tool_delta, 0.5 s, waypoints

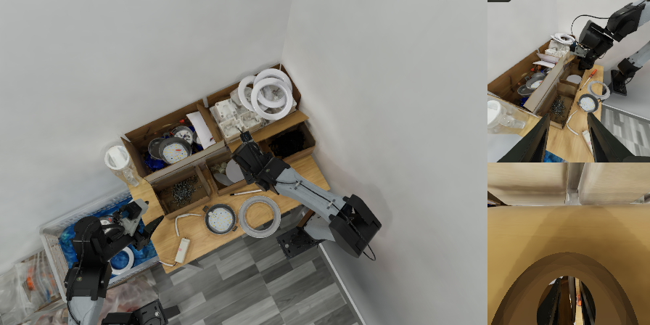R 28 1186 361, -10 88 45, 91 -9 39, 27. L -245 1016 177, 62 43 66, 73 -2 -68, 55. Camera 1278, -1 96 29, 100 1 0

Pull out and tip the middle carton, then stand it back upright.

R480499512502498497499 L500500500501500501501
